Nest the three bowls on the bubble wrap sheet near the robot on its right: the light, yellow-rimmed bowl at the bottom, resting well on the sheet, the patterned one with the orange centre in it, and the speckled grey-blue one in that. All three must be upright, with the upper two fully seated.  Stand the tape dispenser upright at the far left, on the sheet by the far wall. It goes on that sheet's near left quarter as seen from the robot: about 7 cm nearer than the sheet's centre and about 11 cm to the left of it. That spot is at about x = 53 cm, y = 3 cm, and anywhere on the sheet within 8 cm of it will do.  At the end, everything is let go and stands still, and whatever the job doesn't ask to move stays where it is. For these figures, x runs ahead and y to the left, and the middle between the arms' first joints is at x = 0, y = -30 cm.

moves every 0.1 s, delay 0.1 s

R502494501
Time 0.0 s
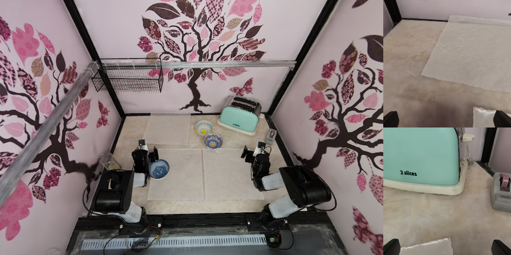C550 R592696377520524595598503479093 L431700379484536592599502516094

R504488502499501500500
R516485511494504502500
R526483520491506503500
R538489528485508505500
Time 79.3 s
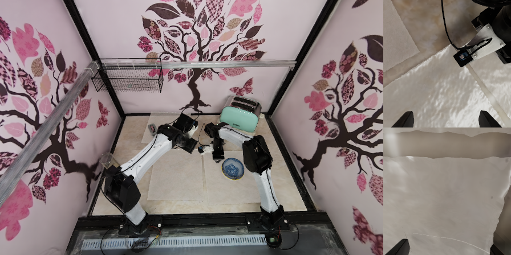C550 R539718373506599491498509600074 L496671365528587541583500444064

R487494510507498505500
R492493507505499504500
R497493505503500503500
R498491503
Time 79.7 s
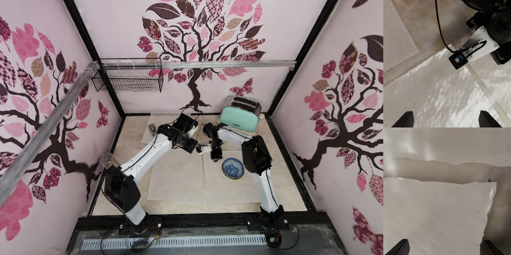C550 R536718375503600496496504600074 L496671365528587541583500444064

R499491501
R500492501
R500492500
R500495500
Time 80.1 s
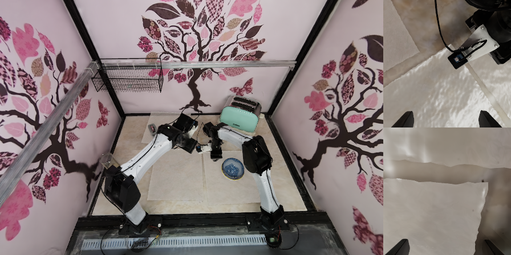C550 R536717376502600497496503600074 L496671365528587541583500444064

R500498499
hold
hold
R501501499
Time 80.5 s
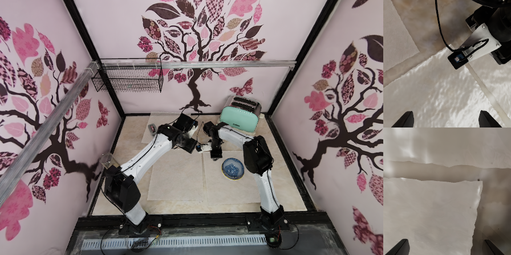C550 R535716376501600498496502600074 L496671365528587541583500444064

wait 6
R500504500
R500508500
R500512500
R500515500
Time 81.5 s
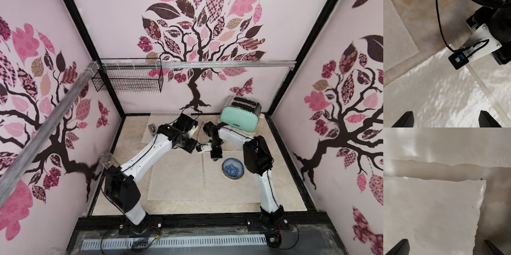C550 R535716375501600497496503600074 L496671365528587541583500444064

R500515501
R499514502
R499514502
R499514502
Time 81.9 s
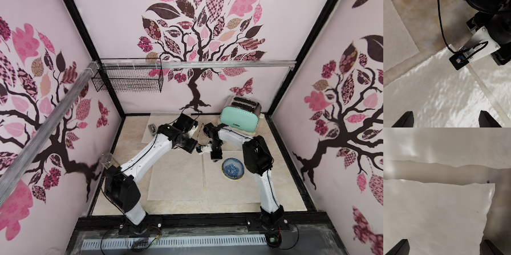C550 R536718375501600497496503600074 L496671365528587541583500444064

R499514501500500500460
R499515501500500500460
R500515502500500499460
R502517494497500497464
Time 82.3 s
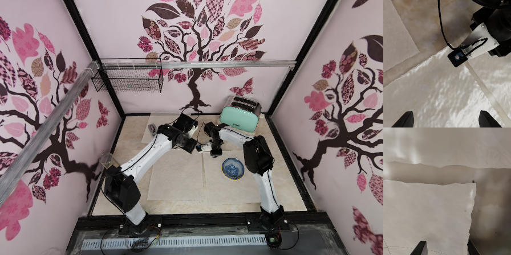C550 R535718378499600501496498600029 L496671365528587541583500444064

R503517491495500497470
R503517489495500497495
R502516491495500497500
R501516492496500497500
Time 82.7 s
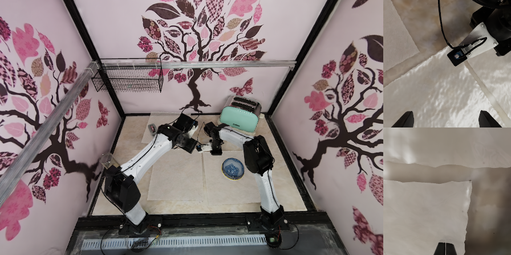C550 R535718378499600501496499600000 L496671365528587541583500444064

R502515492496500497500
R502514492496500497500
R502515492496500497500
R502515492496500497500
R502515492496500497500
R500500500500500500500
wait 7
R500497501
R499493502
R498490506
R496488511
R494489517
R493489520
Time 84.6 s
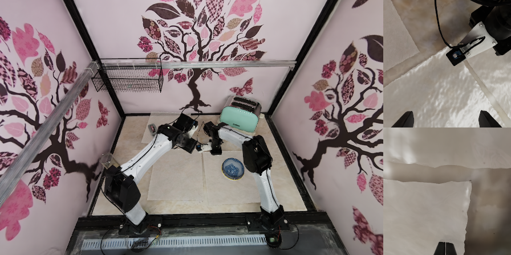C550 R535718378500600499496501600000 L496671365528587541583500444064

R495491518
R497492517
R499492513
R499492510
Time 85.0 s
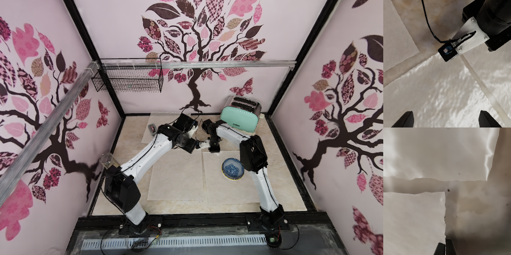C550 R533717382500600499496501600000 L496671365528587541583500444064

R500492508503500501500
R499492509503500502500
R499492509503500502500
R500491509503500502500
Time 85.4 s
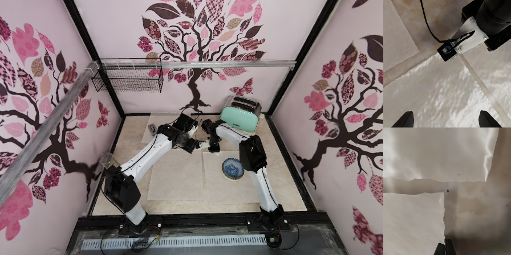C550 R533717382501600498496502600000 L496671365528587541583500444064

R499492508503500502500
R499495506
R500496504
R500497504
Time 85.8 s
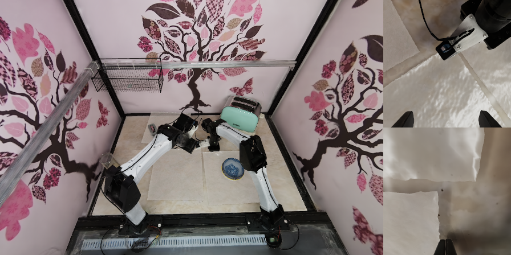C550 R533716383500600500496500600000 L496671365528587541583500444064

R500497503
R499498502
R499498501
R499499501
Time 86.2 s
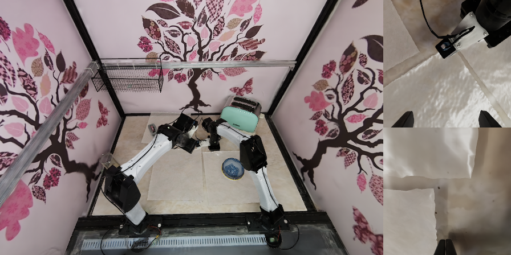C550 R533716384499600500496500600000 L496671365528587541583500444064

R499499501
hold
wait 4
R500484499
R501469498
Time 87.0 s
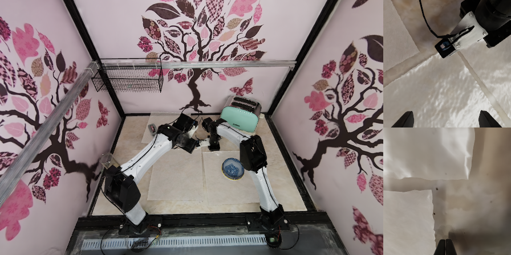C550 R533716384499600501496499600000 L496671365528587541583500444064

R506446488502506502514
R513431476503512505507
R523426459504521508506
R529428450505529511500
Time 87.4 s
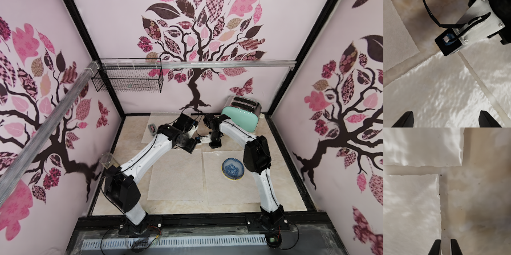C550 R535698380495600506503495600005 L496671365528587541583500444064

R532443446506535513508
R530455449507538515507
R528464450508540516510
R527465453509541517507
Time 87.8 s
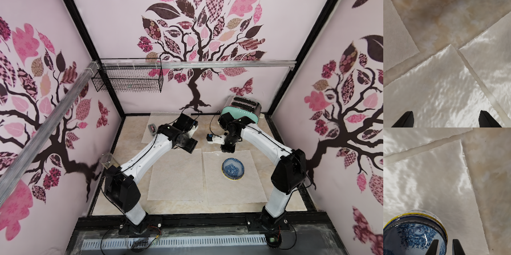C550 R545682362487598514531491595014 L496671365528587541583500444064

R527469454510542518510
R528473454510542518506
R529490455509542518509
R530503456509542516506
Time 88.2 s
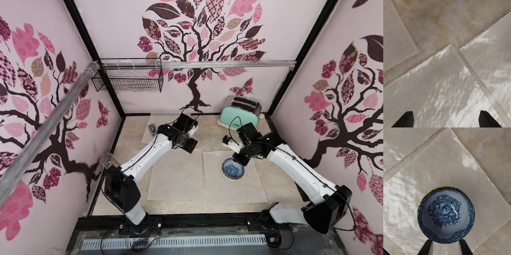C550 R555672344479593530565490575026 L496671365528587541583500444064

R526525464508537514507
R522537474507533512500
R516547488506527509500
R510548498506522507500
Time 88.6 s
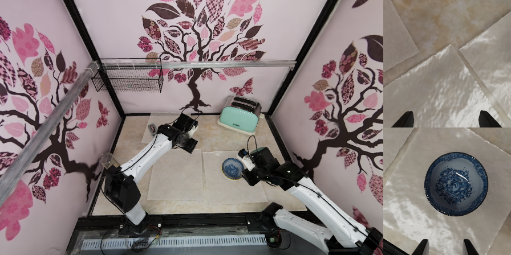C550 R564683326479588542587498549034 L496671365528587541583500444064

R504545506507516505500
R502544510508513504500
R499541513508509504500
R498539514508507504500
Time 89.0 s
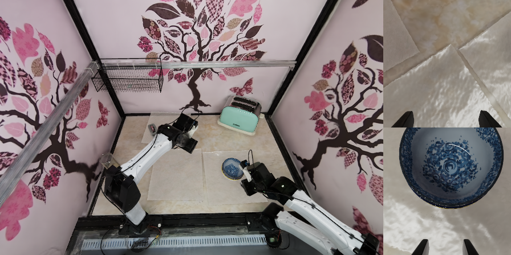C550 R566699324482588544592499540034 L496671365528587541583500444064

R496533516508506504500
R496528516509505503500
R496514516508504503500
R496503515508504502500
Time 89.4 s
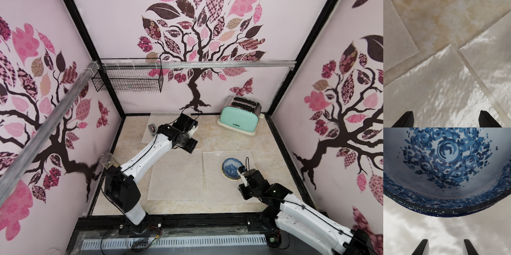C550 R567712324482588545593500538034 L496671365528587541583500444064

R496495514507503502500
R498496511506503501500
R500498509505503501500
R501498508504503500500
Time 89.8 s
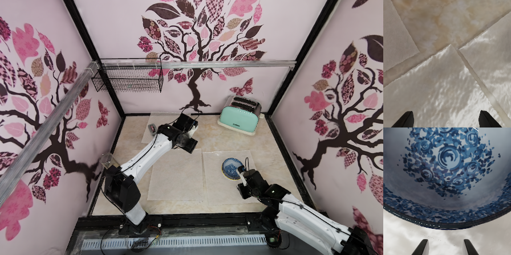C550 R565712326480586548593501537034 L496671365528587541583500444064

R501500506503503500500
R502500503502502499500
R501501501
hold
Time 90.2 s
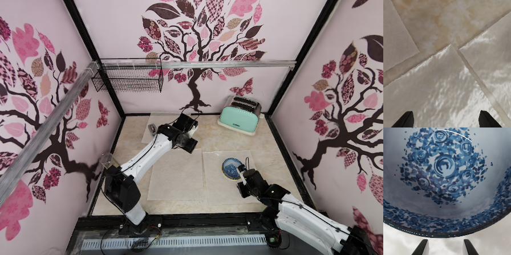C550 R566712327481584551594500535034 L496671365528587541583500444064

hold
R499501504
R497501508
R495500513
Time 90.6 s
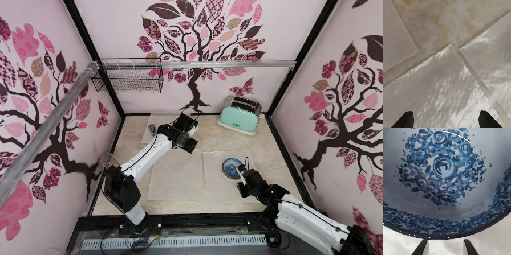C550 R566712328482584551594499535034 L496671365528587541583500444064

R493498516
R491493517502499502500
R489489518503498503500
R487487518503497504500
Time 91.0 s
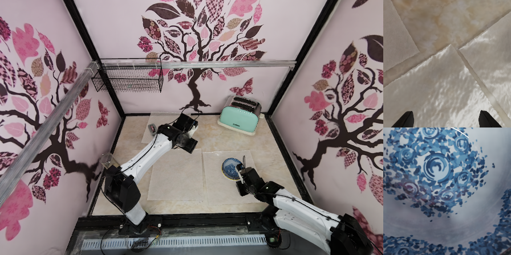C550 R566715330486586548594497533034 L496671365528587541583500444064

R488487518503497504500
R488489517503497504500
R488490516503497503500
R487487520504497504500
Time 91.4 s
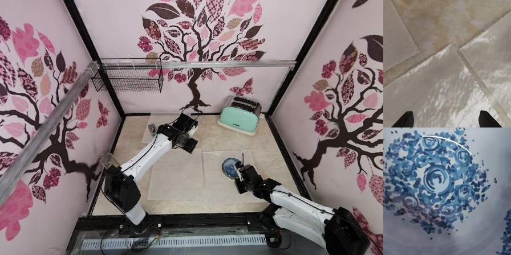C550 R565716332486587547594497533034 L496671365528587541583500444064

R486484522505498504500
R486482525506498505500
R485482527507498505500
R486482527507498505500
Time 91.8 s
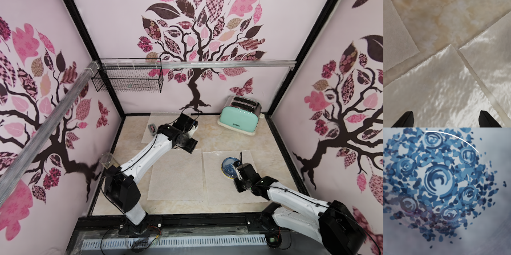C550 R564717334486588545594497534034 L496671365528587541583500444064

R486482526507498505500
R488482522507499505500
R489483519507499505500
R490483518507499505500
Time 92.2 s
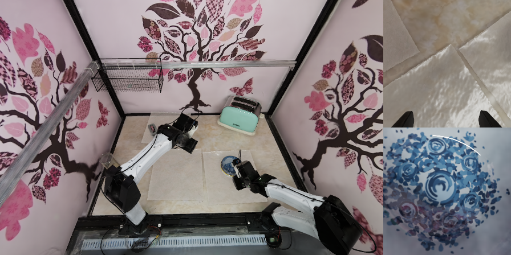C550 R563717336486588545594498534034 L496671365528587541583500444064

R490483517507499505500
R490483517507499505500
R490483517507499505500
R491485515506499504500
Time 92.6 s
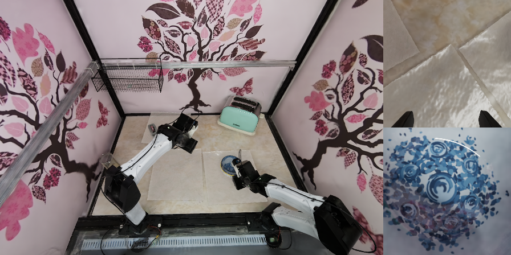C550 R562716337485587546594498534034 L496671365528587541583500444064

R494489511504499503500
R497496504
R500501498
R501506494497499498500
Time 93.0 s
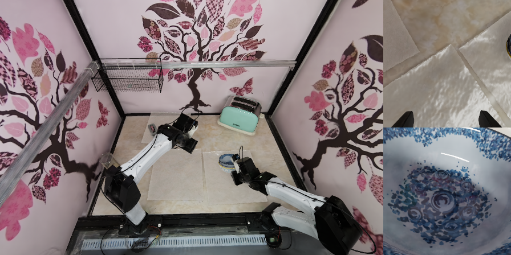C550 R560711343481583553594500534034 L496671365528587541583500444064

R503507493497499498500
R503506493497499498500
R503506493497500498500
R503506493497500498500
R503505494
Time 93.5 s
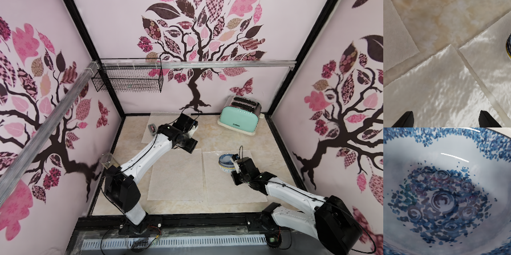C550 R560711342482583552594499535034 L496671365528587541583500444064

R502504496
R501503497
R500502498
R500502499
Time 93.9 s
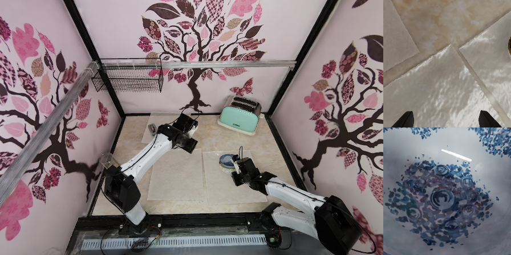C550 R561712341482584551594499535034 L496671365528587541583500444064

hold
hold
hold
hold
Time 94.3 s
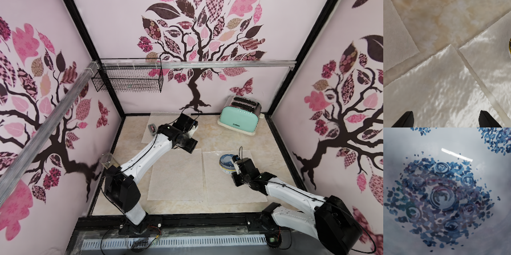C550 R561712341483585550594499535034 L496671365528587541583500444064

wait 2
R500499500
R500499498
R501499496
R502498495
R503496495
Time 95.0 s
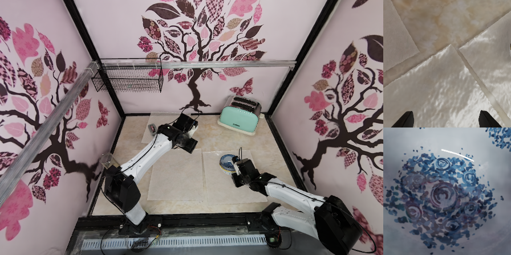C550 R561713339482585549594499535034 L496671365528587541583500444064

R503496494
R503497493
R504497493
R505497494
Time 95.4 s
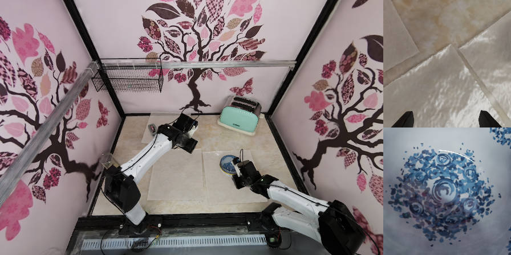C550 R561713338482585549594500535034 L496671365528587541583500444064

R505497494
R505497494
R505497494
R505496495
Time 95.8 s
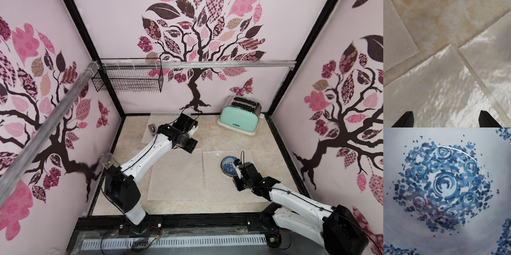C550 R562713335481585549593500536034 L496671365528587541583500444064

R506497494
R507499493
R508501491
R509503488
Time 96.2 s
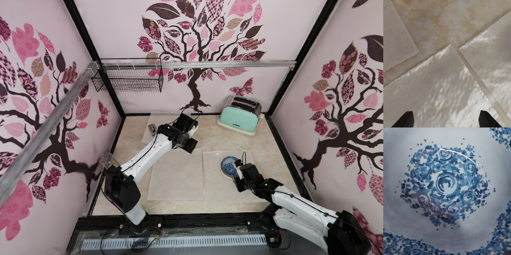C550 R562712334479583551593501535034 L496671365528587541583500444064

R510503486498501497500
R512503484498501497500
R513504482498501497500
R513505481498501496500
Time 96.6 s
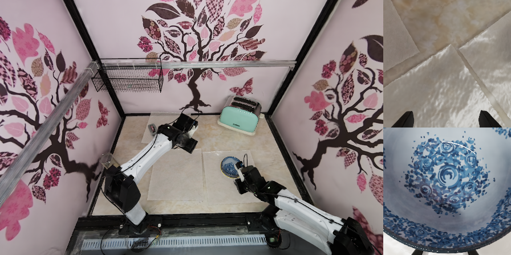C550 R563711331478583552593502536034 L496671365528587541583500444064

R513506481497501496500
R512505486497502495500
R511505491497502496500
R510505494498502496500
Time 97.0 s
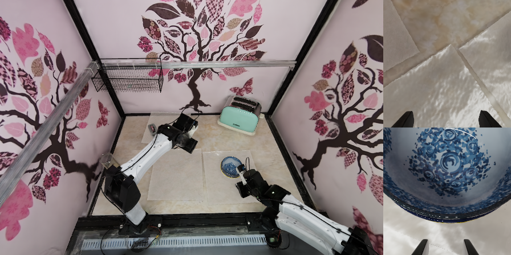C550 R564711327478583552593502536034 L496671365528587541583500444064

R509505496498502496500
R508504496499502496500
R507503497499502497500
R506502498499501497500
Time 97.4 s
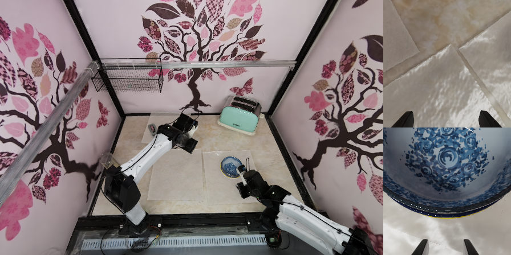C550 R565712327479583551593501536034 L496671365528587541583500444064

R504502498
R503501499
hold
hold
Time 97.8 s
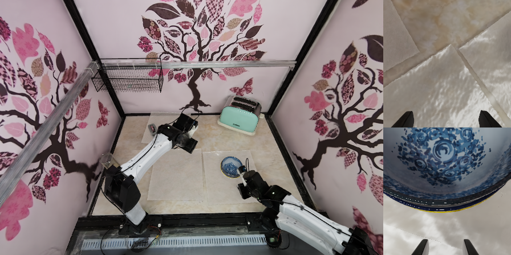C550 R566712326482585550594499535034 L496671365528587541583500444064

hold
hold
R499487501501500500508
R499474501501500500508
R499453501501500501514
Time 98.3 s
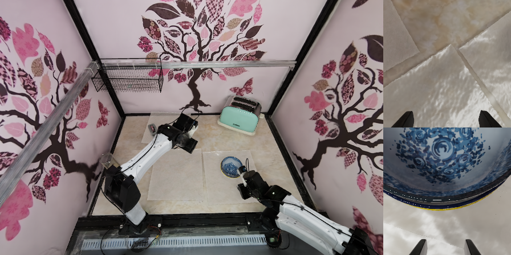C550 R567712325483585550594499535039 L496671365528587541583500444064

R497437503501500501510
R499433500500500501514
R502437496498500499509
R505453493496500497510
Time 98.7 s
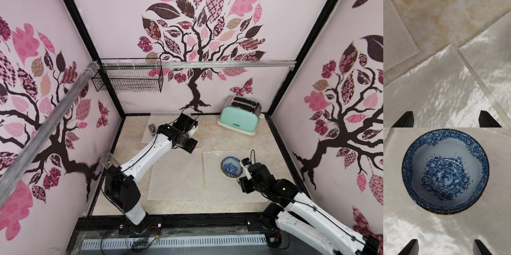C550 R565688328479581554594501535059 L496671365528587541583500444064

R505465492495500496505
R505482493496500497500
R504493494497500498500
R502498496
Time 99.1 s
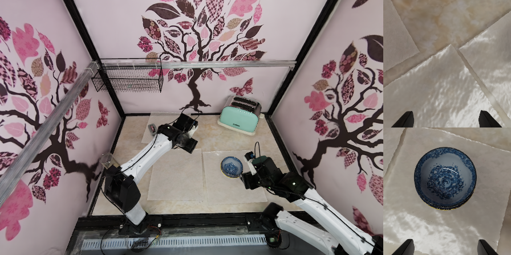C550 R566680327481583552594500534064 L496671365528587541583500444064

R500497499
R499496500
R499495501
R498495501
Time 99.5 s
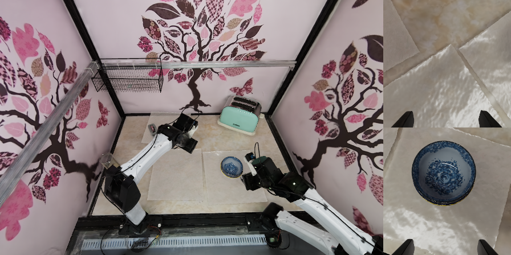C550 R566681326482584551594499534064 L496671365528587541583500444064

R498495501
R499497501
hold
hold
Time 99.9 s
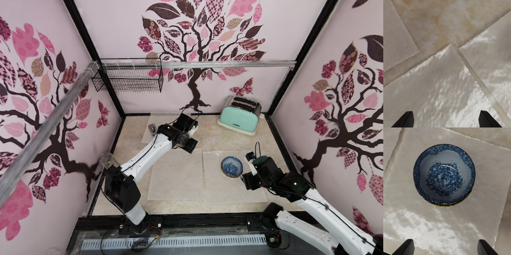C550 R566679326482584551594499534064 L496671365528587541583500444064

hold
hold
hold
hold
